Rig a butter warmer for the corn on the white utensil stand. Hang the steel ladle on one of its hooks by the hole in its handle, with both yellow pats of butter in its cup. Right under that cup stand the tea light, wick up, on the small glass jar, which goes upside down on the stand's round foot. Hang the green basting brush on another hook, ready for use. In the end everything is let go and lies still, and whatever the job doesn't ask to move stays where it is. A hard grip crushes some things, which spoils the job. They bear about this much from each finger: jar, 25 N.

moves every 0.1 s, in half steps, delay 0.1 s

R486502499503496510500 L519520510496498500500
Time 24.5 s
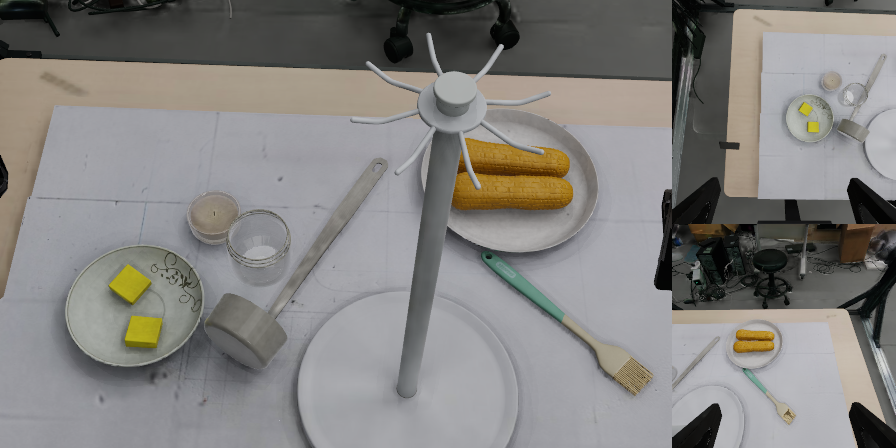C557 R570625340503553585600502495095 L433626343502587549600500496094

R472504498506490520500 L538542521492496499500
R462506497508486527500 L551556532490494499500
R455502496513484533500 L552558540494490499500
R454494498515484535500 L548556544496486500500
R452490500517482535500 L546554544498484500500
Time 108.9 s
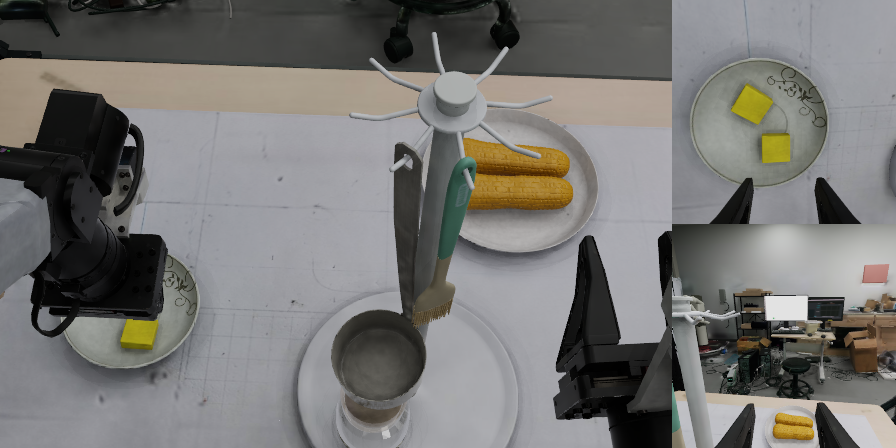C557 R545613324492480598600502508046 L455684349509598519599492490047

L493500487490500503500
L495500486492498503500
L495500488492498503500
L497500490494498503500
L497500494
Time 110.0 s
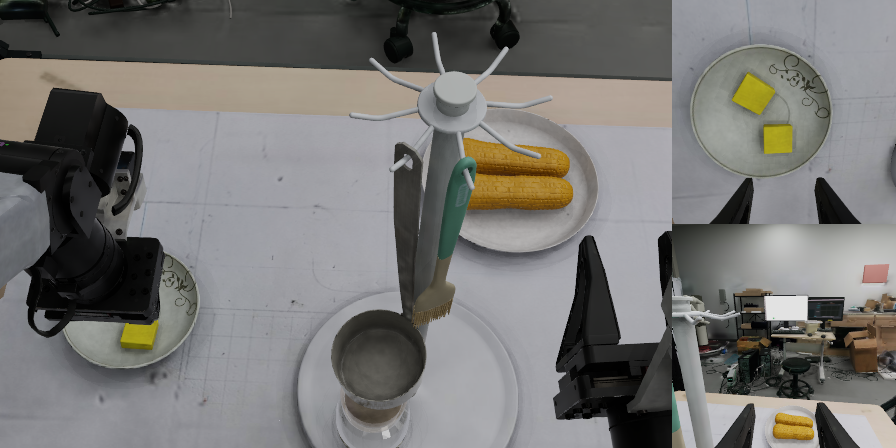C557 R545613324492480598600502508046 L455684348508599515599493491047

L499554530508498499500
L494566523504496500500
L495562510
L496554504
L500542498504498500500
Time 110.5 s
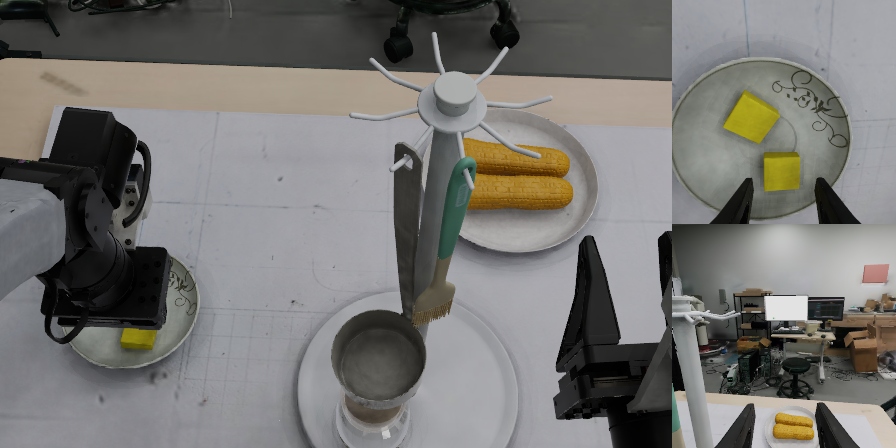C557 R545613324492480598600502508046 L455694350508598515599493492047

L500536496502498500500
L500528496
L501524492498500500500
L501518492
L501514492
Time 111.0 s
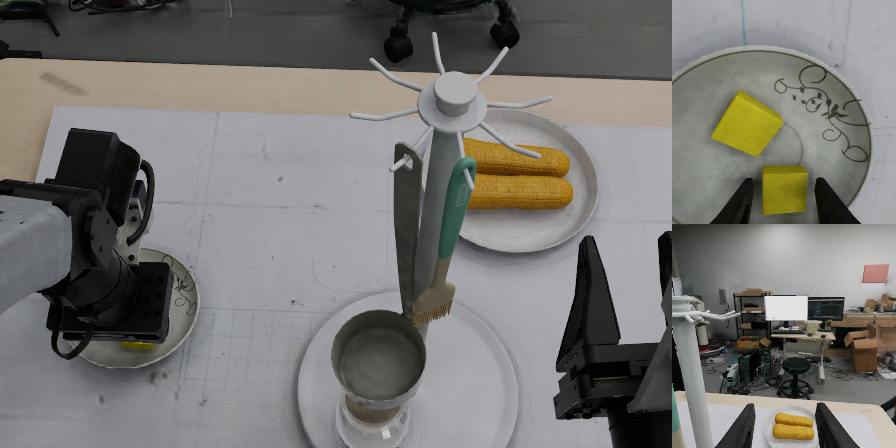C557 R545613324492480598600502508046 L454698350508598515599493493047

L499512492498500500495
L499512492498500500495
L499512492498500500495
L501510492500500500495
L501510492498500500495
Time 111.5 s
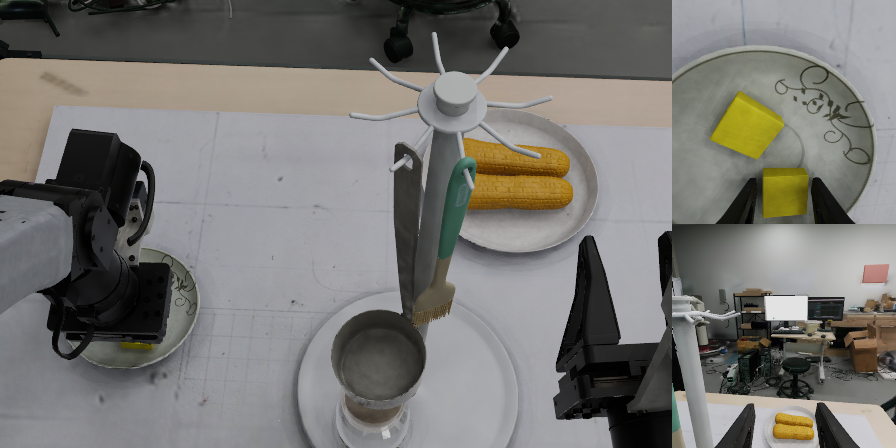C557 R545613324492480598600502508046 L454699350508598516600494493039

L501510490498500498495
L501510488496500498495
L501508486496500498495
L503508486496502498495
L505508486496502498495
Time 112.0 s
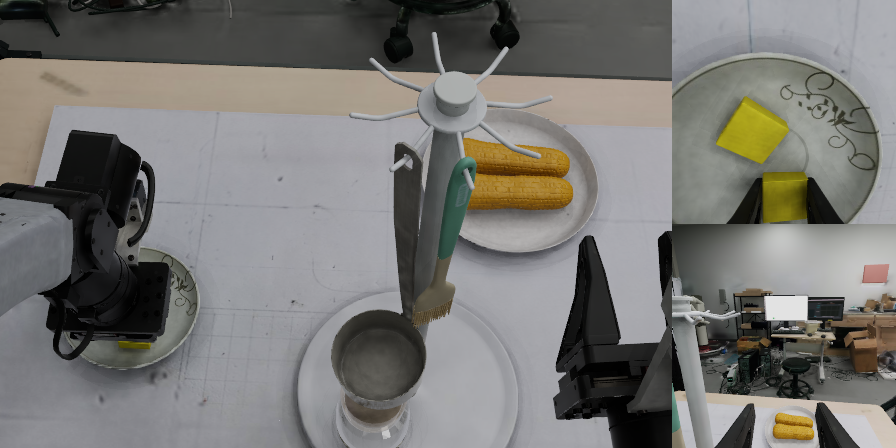C557 R545613324492480598600502508046 L454699351507598518600495493031

L505508486494502497495
L503508486494502497495
L503508486494500497507
L510470481498504496500
L516434478500504496500
